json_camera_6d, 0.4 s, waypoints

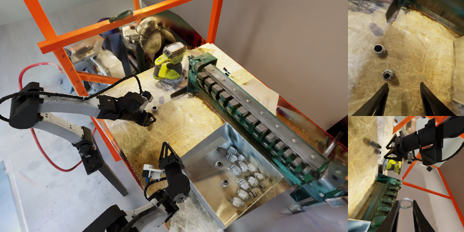R -28 113 733, -26 -80 54, -36 -44 -82, 26. L -116 8 930, 54 12 84, 76 36 -54, 57. Camera 875, 1 -56 -83
{"right": {"position": [-0.028, 0.113, 0.733], "rotation": [-0.898, 0.406, 0.171, -0.357, -0.444, -0.822], "gripper": 0.026}, "left": {"position": [-0.116, 0.008, 0.930], "rotation": [0.366, -0.925, -0.100, 0.761, 0.359, -0.541], "gripper": 0.057}}

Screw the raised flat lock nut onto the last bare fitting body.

{"right": {"position": [-0.027, 0.113, 0.732], "rotation": [-0.901, 0.400, 0.168, -0.353, -0.449, -0.821], "gripper": 0.000}, "left": {"position": [-0.126, -0.007, 0.953], "rotation": [0.429, -0.871, -0.239, 0.778, 0.491, -0.392], "gripper": 0.058}}
